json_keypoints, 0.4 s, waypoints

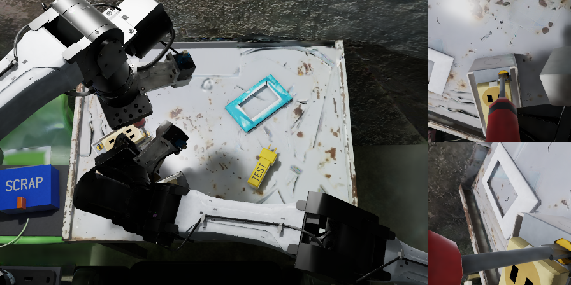R 263 190 720, 83 32 -45, -29 -44 -85, 0. L 279 152 815, 2 -1 -100, -91 -42 -2, 22. Camera -1 -8 1504, 31 4 -95, 1 -100 -3
{"right": {"points": [163.4, 151.2, 773.5, 266.2, 194.4, 728.1, 260.5, 185.5, 711.1]}, "left": {"points": [276.8, 153.3, 935.2, 260.5, 143.5, 814.9, 298.3, 161.0, 815.6]}}

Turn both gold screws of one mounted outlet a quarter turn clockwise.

{"right": {"points": [163.2, 149.3, 768.8, 265.0, 192.2, 721.0, 259.2, 182.9, 704.3]}, "left": {"points": [279.8, 149.3, 957.1, 269.1, 140.4, 836.9, 294.2, 157.7, 837.2]}}
